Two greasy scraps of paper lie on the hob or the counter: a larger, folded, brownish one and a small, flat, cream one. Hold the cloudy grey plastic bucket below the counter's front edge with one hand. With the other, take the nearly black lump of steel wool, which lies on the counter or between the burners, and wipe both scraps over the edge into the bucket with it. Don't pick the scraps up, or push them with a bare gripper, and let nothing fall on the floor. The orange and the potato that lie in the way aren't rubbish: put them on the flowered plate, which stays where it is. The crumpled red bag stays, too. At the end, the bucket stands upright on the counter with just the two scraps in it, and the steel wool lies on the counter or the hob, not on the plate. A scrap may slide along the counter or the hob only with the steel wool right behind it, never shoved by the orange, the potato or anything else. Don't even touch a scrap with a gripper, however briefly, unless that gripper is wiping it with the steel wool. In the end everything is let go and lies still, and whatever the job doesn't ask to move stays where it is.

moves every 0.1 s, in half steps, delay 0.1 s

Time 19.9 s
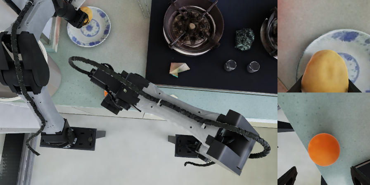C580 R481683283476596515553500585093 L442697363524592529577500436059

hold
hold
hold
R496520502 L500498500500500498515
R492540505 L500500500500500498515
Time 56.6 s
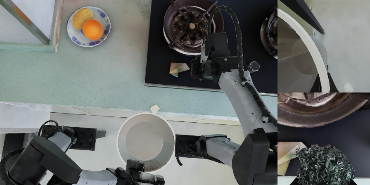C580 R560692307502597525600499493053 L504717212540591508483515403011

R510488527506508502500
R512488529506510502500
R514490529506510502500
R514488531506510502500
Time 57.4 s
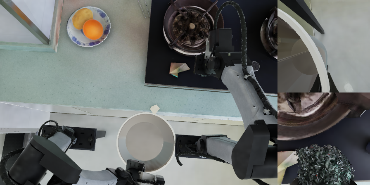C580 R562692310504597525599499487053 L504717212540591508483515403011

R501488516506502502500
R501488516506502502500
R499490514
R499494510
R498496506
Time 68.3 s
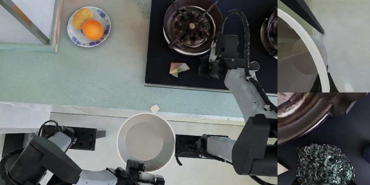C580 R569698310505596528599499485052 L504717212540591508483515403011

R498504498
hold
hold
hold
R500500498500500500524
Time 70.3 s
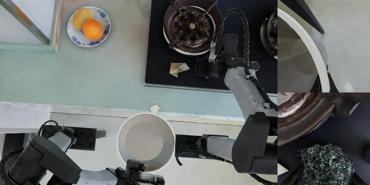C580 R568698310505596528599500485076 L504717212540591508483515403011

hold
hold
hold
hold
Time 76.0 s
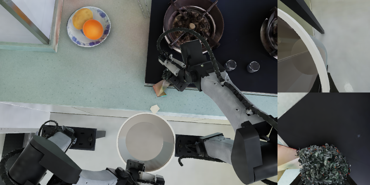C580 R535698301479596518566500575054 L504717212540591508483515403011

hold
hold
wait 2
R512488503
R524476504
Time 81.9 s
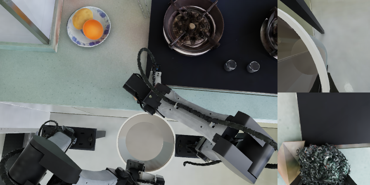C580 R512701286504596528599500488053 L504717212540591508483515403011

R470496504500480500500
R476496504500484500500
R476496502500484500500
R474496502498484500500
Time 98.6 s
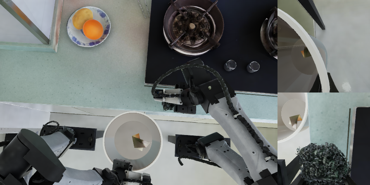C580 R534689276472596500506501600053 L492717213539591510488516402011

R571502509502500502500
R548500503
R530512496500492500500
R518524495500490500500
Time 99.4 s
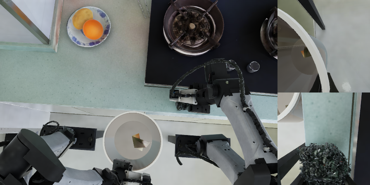C580 R547696276472596500508503600053 L492717213539591510488516402011

R499514510
R499512508
R499512508
R501512508
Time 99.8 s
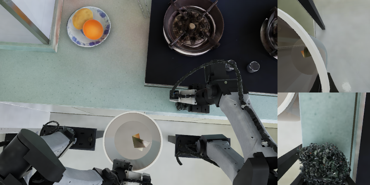C580 R547699276472596500507503600053 L492717213539591510488516402011

R501508508
R501502508
R499496508
R498494506
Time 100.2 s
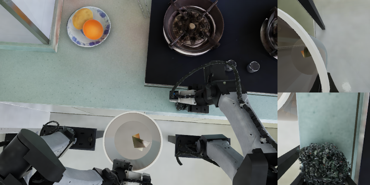C580 R547701277472596500507502600053 L492717213539591510488516402011

R498494504
R498496504
R498496504
R500496504
R500496504
R500496504
R500496504
R500496504
R500496504
R500496502
R500496502
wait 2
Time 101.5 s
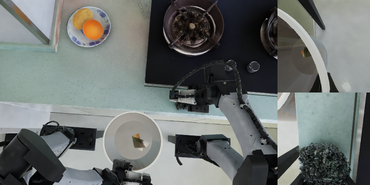C580 R547700277472596501507500600053 L492717213539591510488516402011

hold
hold
hold
R500502498498500500528 L503500486500502498490
R500502498498500500528 L506500472500506498490
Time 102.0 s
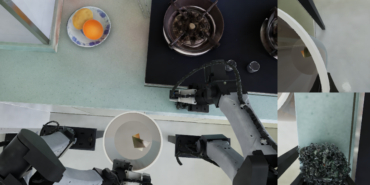C580 R547700278472596502507500600063 L492717213539591510488516402011

R500502498498500500517 L513500463500508500490
L515506461502508502490
R506482498 L509490479504506504490
R512464497 L496472494506504504490
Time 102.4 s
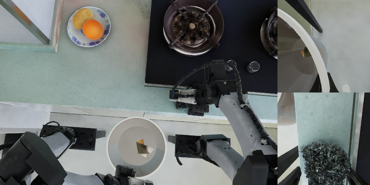C580 R547699278472596501507501600080 L496715206542591507485514402011

R526428498 L488434505506502506490
R538404493 L488398507504502504490
R551390490 L492372507
R559392484492494501500 L487368511506500506490
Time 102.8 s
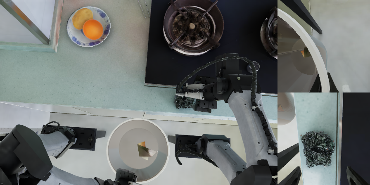C580 R553685282472596507511496599080 L498700204544590504485512402011

R563400480488492501500 L477376518511500511490
R563410480486490501500 L472384524513500513490
R545438477484488503500 L470400526513502515490
R528460474486488503500 L472410524513502513490
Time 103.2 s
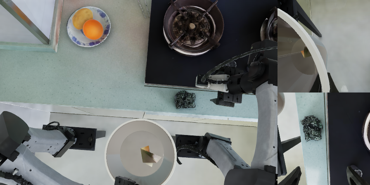C580 R565668285473596509513494599080 L498677204545589504485512402011

R514478473486488503500 L473420522513500511490
R506488478488490503500 L477450518511500511490
R503496484490492501500 L479450521509500509490
R501504484490494501500 L482442523509502507490
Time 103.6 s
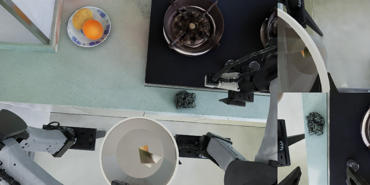C580 R567664283471596505509497600080 L497666205542590506485514402012

R499504488492496501500 L486424525506502506490
R501504490494498498500 L495436546504490504490
R501504492494498498500 L501460574506478506490
R502504494 L502486584507474510490
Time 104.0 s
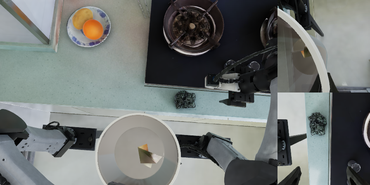C580 R567664282471596503508499600080 L497654210543590508490513401011

R502504494 L502498586507474510490
R502502496 L506498584504474506490
L508498588502474502490
L502502562502484502490
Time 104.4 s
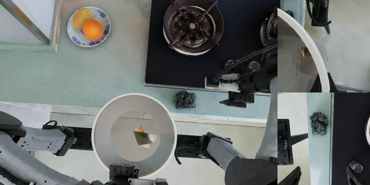C580 R567665281471596501507501600080 L499653224538591517507515401012

L500506560502484504490
L501514568502484506490
L502516584502478506490
L500516564502484506490
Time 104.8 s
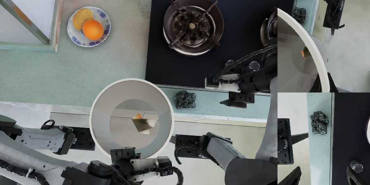C580 R567665281472596501507501600080 L500653236536591522520516403011

L498512556500486504490
L498512562500484502490
L498514580498478502490
L496512560500484502490
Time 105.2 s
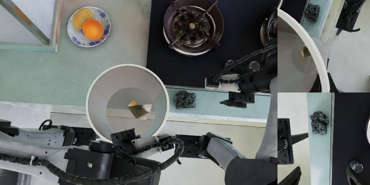C580 R567665281472596501507501600080 L500654247532591527532516407012

L492512557500486502490
L490514559498484502490
L485514577498476502490
L488512559500484502490
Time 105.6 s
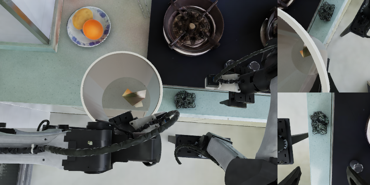C580 R567665281472596501507501600080 L498654259528591530544516412012

L486512553500486502490
L482514559498484500490
L475514576498478500490
L482512557500484500490
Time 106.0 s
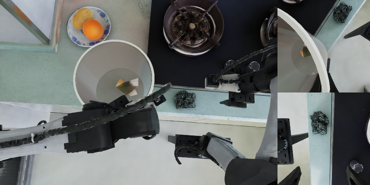C580 R567665281472596501507501600080 L495655270524591534556516418012

L485516549500488500490
L489518547500488500490
L489518551498486500490
L492528537500490500490
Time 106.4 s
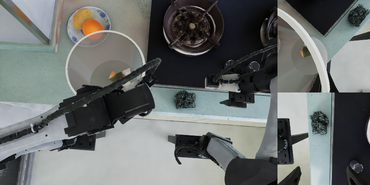C580 R567665281472596501507501600080 L491656278520591536564516425012

L499538518
L505542508
L504534506
L508526505
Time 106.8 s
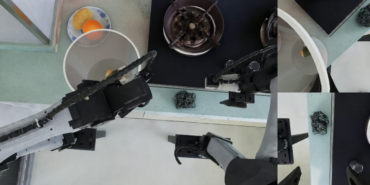C580 R567665281472596501507501600080 L490661280517592536565517426012

L508520503
L508518503
L506518504
L506516502
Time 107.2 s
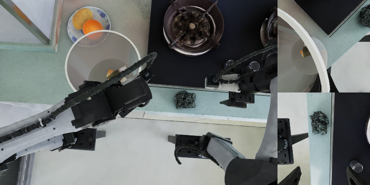C580 R567665281472596501507501600080 L491663280518591537565517426012

L504520502
L504520502
L504518502
L504512502
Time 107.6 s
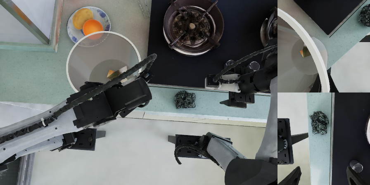C580 R567665281472596501507501600080 L490666280518591537565517426012

L504508502
L504506502
L502508502
L502508502
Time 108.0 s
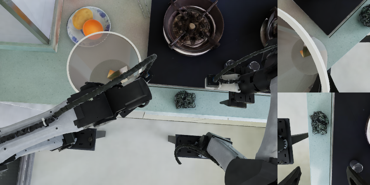C580 R567665281472596501507501600080 L491666280519591537565517426012

L502506500
L502506500
L502504498
L502504498
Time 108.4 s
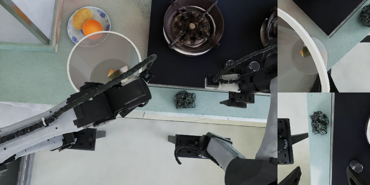C580 R567665281472596501507501600080 L491666281519591537564517425012

L502504498
L502504498
L502504498
L502502498
L502502498
hold
L502502498498500500540
L502502500498500500540
L500502500498500500529
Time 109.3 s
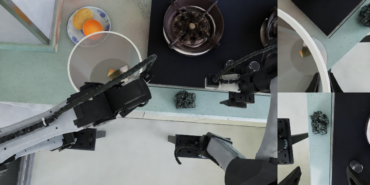C580 R567665281472596501507501600080 L492666281521591537564516425049

L496502498
L494502498
L494502498
L496502498
L491486491
L489468485
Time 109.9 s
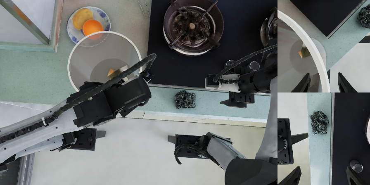C580 R567665281472596501507501600080 L491666281520591536564515425050

L482432473
L477398463
L460408467
L440436478
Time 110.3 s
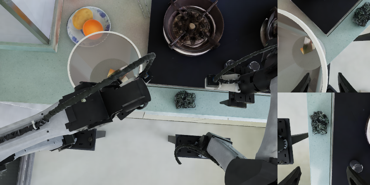C580 R567665281472596501507501600080 L490655277522591535564514424050

L431468487502496506500
L443478492502498506500
L456482497
L470484500
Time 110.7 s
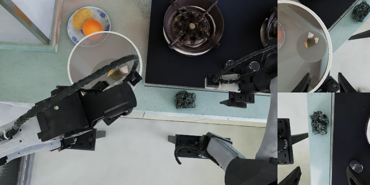C580 R567665281472596501507501600080 L482651274521591535565514425050

L476488502
L478490504
L476490504
L476490502
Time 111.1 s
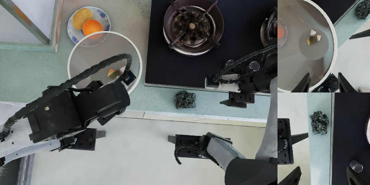C580 R567665281472596501507501600080 L478650275520591536565515426050

L476494500
L480496499
L484500499
L490500497
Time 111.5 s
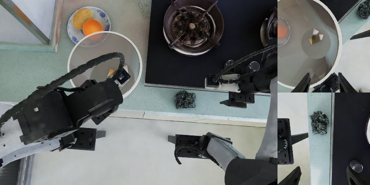C580 R567665281472596501507501600080 L476649275520591537565515426050

L494500496
L496500496
hold
hold
hold
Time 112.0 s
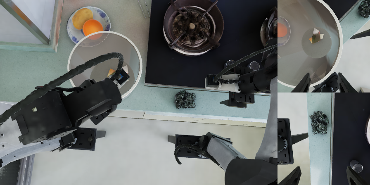C580 R567665281472596501507501600080 L475649275520591536565516425050

hold
hold
hold
hold
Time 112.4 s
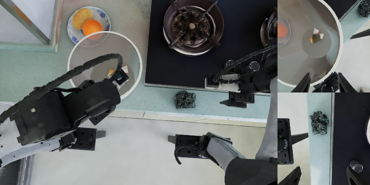C580 R567665281472596501507501600080 L475649275520591536564516425050

hold
hold
hold
hold
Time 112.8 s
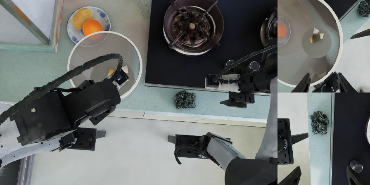C580 R567665281472596501507501600080 L475649275520591536564516425050

hold
hold
hold
hold
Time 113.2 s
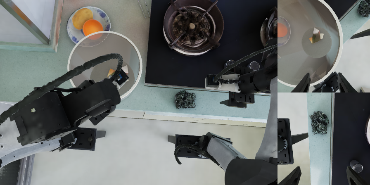C580 R567665281472596501507501600080 L475649275520591536564516425050

hold
hold
hold
hold
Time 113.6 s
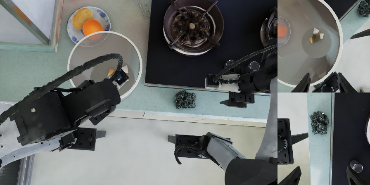C580 R567665281472596501507501600080 L475649275520591536564516425050

done
